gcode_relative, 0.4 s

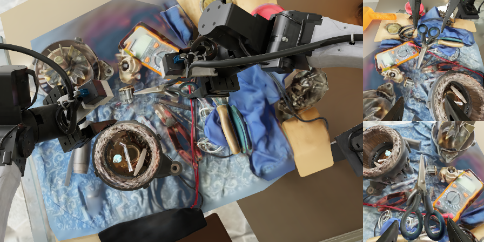R 279 -51 151, 18 61 -78, 96 -27 0, 60. L 298 115 175, -5 -77 -64, -100 5 3, 51. Camera 85 69 1036, 15 -8 -99, -47 -88 0

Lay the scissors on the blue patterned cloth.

T1 G91 G1 X5.5 Y17.9 Z5.3 A0.5 B0.1 C3.9 S48.4
T2 G91 G1 X2.5 Y-16.3 Z-8.7 A-3.0 B-0.6 C-1.3 S51.6
